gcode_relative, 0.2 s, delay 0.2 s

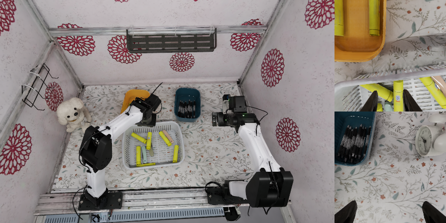R 339 -306 194, 56 0 -83, 1 -100 1, 91. L 372 90 115, 30 6 -95, -10 -99 -9, 36. Camera -113 1 951, 55 -3 -83, -4 -100 1

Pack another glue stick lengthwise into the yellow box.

T1 G91 G1 X0.0 Y0.0 Z0.0 A0.0 B0.0 C0.0 S91.8
T2 G91 G1 X-21.6 Y-8.4 Z-9.1 A2.0 B-0.1 C-1.4 S40.6
